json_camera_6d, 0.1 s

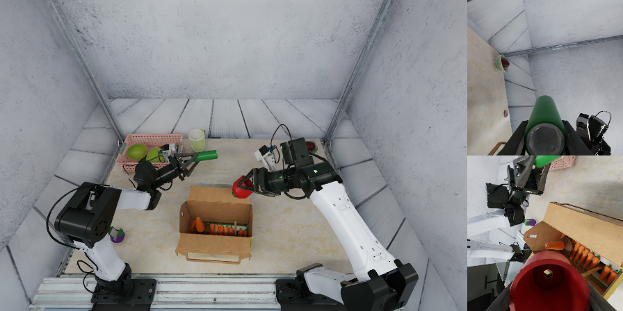R 40 96 673, -81 24 54, 59 29 76, 62. L -143 10 829, 84 -48 24, -5 -52 -85, 35. Camera 875, 1 -66 -75
{"right": {"position": [0.040, 0.096, 0.673], "rotation": [-0.025, -0.929, 0.369, 0.586, 0.286, 0.758], "gripper": 0.062}, "left": {"position": [-0.143, 0.010, 0.829], "rotation": [-0.537, -0.704, 0.464, -0.054, -0.521, -0.852], "gripper": 0.035}}

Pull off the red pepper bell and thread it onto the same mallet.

{"right": {"position": [0.043, 0.125, 0.666], "rotation": [-0.212, -0.942, 0.260, 0.638, 0.068, 0.767], "gripper": 0.056}, "left": {"position": [-0.143, 0.010, 0.829], "rotation": [-0.537, -0.704, 0.464, -0.054, -0.520, -0.852], "gripper": 0.029}}
